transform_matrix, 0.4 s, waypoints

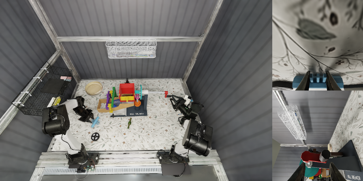R 362 -329 201, 85 53 0, 0 0 -100, 42. L 273 315 16, -11 -30 -95, 93 -36 0, 26. Camera -119 -55 894, 63 0 -78, -1 -100 -1
right matrix: 0.527 -0.002 0.850 0.362 -0.850 0.001 0.527 -0.329 -0.002 -1.000 -0.001 0.201; gripper: 0.042
left matrix: 0.345 0.932 -0.112 0.273 0.882 -0.362 -0.302 0.315 -0.322 0.005 -0.947 0.016; gripper: 0.026

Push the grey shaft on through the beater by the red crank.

right matrix: 0.522 -0.001 0.853 0.372 -0.853 0.002 0.522 -0.325 -0.003 -1.000 0.000 0.195
left matrix: 0.353 0.929 -0.109 0.273 0.880 -0.369 -0.298 0.316 -0.317 0.009 -0.948 0.017; gripper: 0.000
